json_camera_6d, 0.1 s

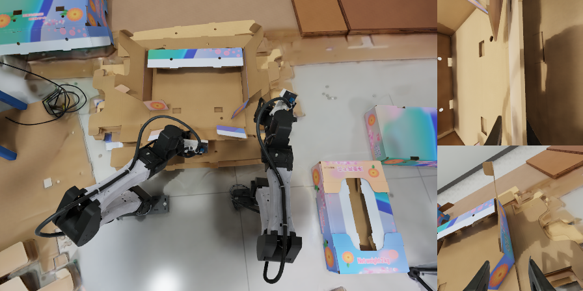R 169 -152 869, -4 -78 63, 89 25 37, 41. L -109 -41 965, 42 -38 82, -2 90 43, 18. Camera 1017, 3 -36 -93
{"right": {"position": [0.169, -0.152, 0.869], "rotation": [0.447, -0.573, -0.687, 0.894, 0.252, 0.371], "gripper": 0.041}, "left": {"position": [-0.109, -0.041, 0.965], "rotation": [0.906, 0.201, -0.372, -0.023, 0.902, 0.431], "gripper": 0.018}}

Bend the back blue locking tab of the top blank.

{"right": {"position": [0.166, -0.183, 0.873], "rotation": [0.415, -0.591, -0.692, 0.908, 0.214, 0.361], "gripper": 0.035}, "left": {"position": [-0.110, -0.042, 0.964], "rotation": [0.906, 0.200, -0.372, -0.022, 0.902, 0.431], "gripper": 0.000}}
